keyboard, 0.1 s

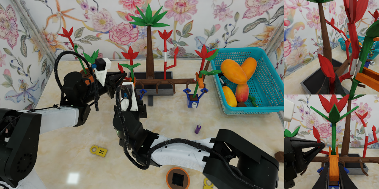R -62 502 381, 1 2 100, 100 -2 -1, 13. L -101 504 468, 80 1 59, 59 0 -80, 9. Camera 710, -4 80 59, 100 5 0

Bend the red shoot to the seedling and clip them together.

R> w1 x13 L> x9
